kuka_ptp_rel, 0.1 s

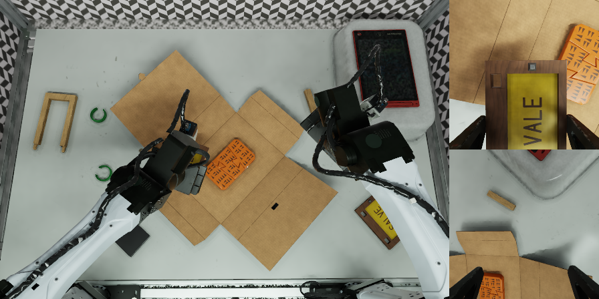R joints 19 94 84 -62 16 63, 360 -232 165, 36 -16 -92, -71 -69 -16, 90. L joints -37 92 66 -40 -7 -13, 310 97 97, 37 -14 -92, -37 -93 -1, 80. Camera 155 7 851, 25 -1 -97, -1 -100 1

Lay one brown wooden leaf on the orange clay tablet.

R: GRIP(90.3)
L: PTP_REL {A1 -1.14, A2 1.31, A3 0.74, A4 1.02, A5 0.85, A6 1.75}
L: GRIP(64.6)
